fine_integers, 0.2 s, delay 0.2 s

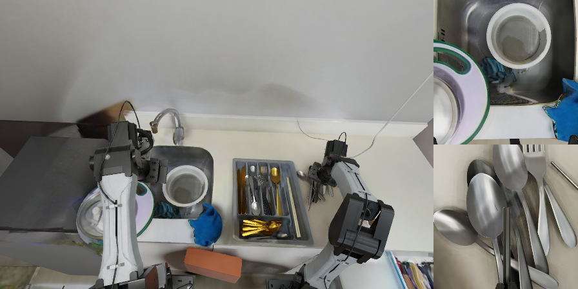R 399 -371 95, 33 -22 -92, -48 -87 4, 5. L 274 277 293, 43 -1 -90, 0 -100 1, 92. Camera -69 72 877, 63 0 -78, 3 -100 3
39888,-37091,9516,28592,-7275,5681,455,27373,27663,29315,30539,0,6889,9220

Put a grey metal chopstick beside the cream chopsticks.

39841,-30836,12237,29778,-3450,7015,0,27374,27663,29316,30535,-2,6916,9220
